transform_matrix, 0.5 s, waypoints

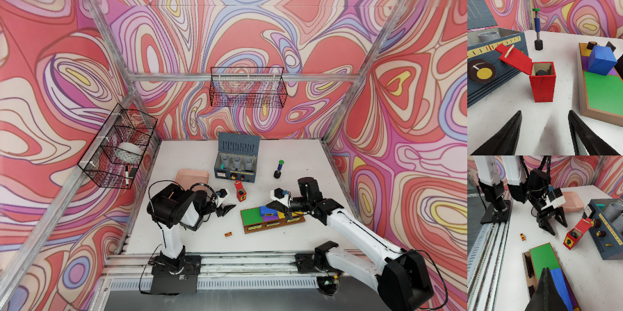R 192 -92 159, 15 87 -47, 98 -17 -1, 0. L 275 76 42, 44 -84 -32, -89 -46 -1, 61. Camera -121 64 886, 64 -1 -77, -1 -100 0
right matrix: 0.090 0.985 0.147 0.192 0.460 -0.172 0.871 -0.092 0.883 -0.011 -0.469 0.159; gripper: 0.000
left matrix: 0.139 -0.889 0.436 0.275 -0.285 -0.458 -0.842 0.076 0.948 -0.007 -0.317 0.042; gripper: 0.061

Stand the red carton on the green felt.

right matrix: 0.088 0.985 0.151 0.192 0.461 -0.174 0.870 -0.092 0.883 -0.007 -0.469 0.160
left matrix: 0.143 -0.877 0.458 0.302 -0.271 -0.480 -0.834 0.032 0.952 -0.005 -0.306 0.029
